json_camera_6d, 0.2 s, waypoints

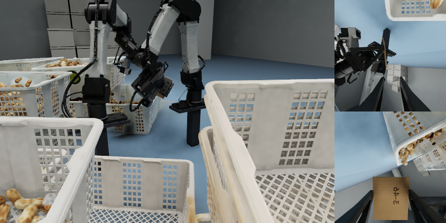R -36 -103 1025, 3 22 98, -88 -46 13, 71. L -90 -210 1048, 70 71 4, 18 -22 96, 32. Camera 486, 0 -95 -32
{"right": {"position": [-0.036, -0.103, 1.025], "rotation": [-0.478, 0.860, -0.179, -0.878, -0.462, 0.127], "gripper": 0.071}, "left": {"position": [-0.090, -0.210, 1.048], "rotation": [-0.692, 0.665, 0.282, 0.177, -0.222, 0.959], "gripper": 0.032}}

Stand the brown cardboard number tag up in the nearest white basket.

{"right": {"position": [-0.033, -0.124, 1.030], "rotation": [-0.467, 0.875, -0.125, -0.884, -0.462, 0.071], "gripper": 0.067}, "left": {"position": [-0.078, -0.206, 1.042], "rotation": [-0.663, 0.717, 0.216, 0.149, -0.157, 0.976], "gripper": 0.031}}
